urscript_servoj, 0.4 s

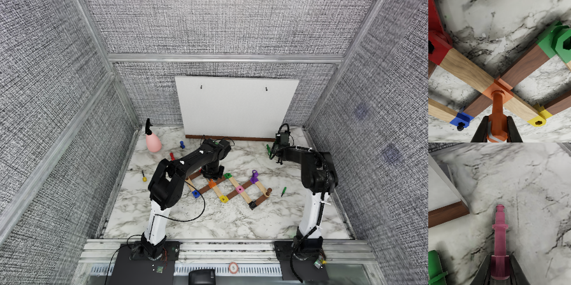R joints 1 123 75 -1 18 20, 531 -347 25, 64 -31 -70, -42 -91 2, 19. L joints -38 119 98 -72 2 -23, 301 66 76, -6 2 -100, -25 -97 -1, 19. Camera -124 59 886, 64 0 -77, 0 -100 0
servoj([0.0245, 2.1488, 1.3160, -0.0192, 0.3173, 0.3414]) # right
rq_move(203) # right
servoj([-0.6570, 2.0789, 1.7106, -1.2563, 0.0341, -0.4094]) # left
rq_move(202) # left

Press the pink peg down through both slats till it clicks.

servoj([0.0176, 1.9798, 1.4532, -0.3076, 0.2949, 0.1079]) # right
rq_move(240) # right
servoj([-0.6537, 2.0811, 1.7060, -1.2470, 0.0390, -0.4083]) # left
rq_move(239) # left
